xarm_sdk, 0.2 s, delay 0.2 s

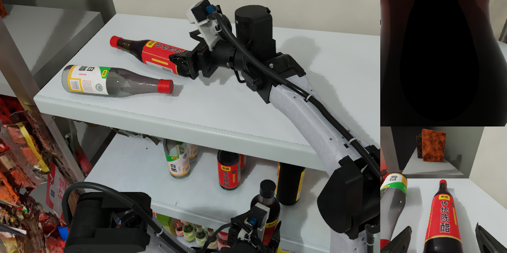R 409 107 444, 48 87 -10, 87 -48 10, 81. L 168 -71 122, 88 -44 -16, -45 -89 -4, 64. Camera -251 -21 867, 69 15 -71, 11 -99 -11
right.set_servo_cartesian([409.1, 107.5, 444.4, 136.3, -81.9, 104.8])
right.set_gripper_position(750)
left.set_servo_cartesian([168.5, -71.1, 122.5, -166.8, -80.6, -39.9])
left.set_gripper_position(593)

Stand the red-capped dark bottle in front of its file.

right.set_servo_cartesian([423.5, 129.5, 416.9, 150.0, -76.0, 90.7])
right.set_gripper_position(741)
left.set_servo_cartesian([224.0, -121.7, 159.9, -226.7, -83.7, 23.7])
left.set_gripper_position(214)
